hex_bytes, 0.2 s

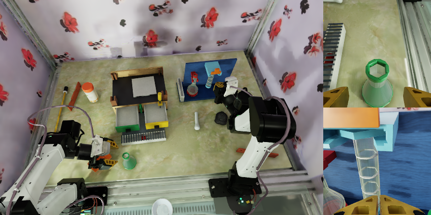R 250 724 566, -33 9 94, 94 3 33, 0. L -191 723 231, 86 50 6, 7 -1 -100, 50. Camera 841, -2 85 52, 100 2 0

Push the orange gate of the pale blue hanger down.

8157AF6FE75D648866FFF80080080080080080074D
